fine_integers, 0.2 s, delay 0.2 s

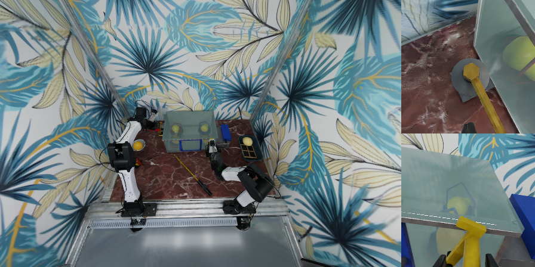R 376 -149 166, 99 4 -12, 6 -99 14, 35. L 555 276 155, 55 -25 -80, -40 -92 1, 0. Camera -105 -34 923, 60 -4 -80, -3 -100 3
37613,-14905,16613,22979,2123,20391,3490,55479,27622,15547,27966,-5819,9337,0

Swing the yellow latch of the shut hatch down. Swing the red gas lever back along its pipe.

38149,-11147,17681,20705,3618,19391,3480,50288,28157,15003,28972,-5943,7709,0
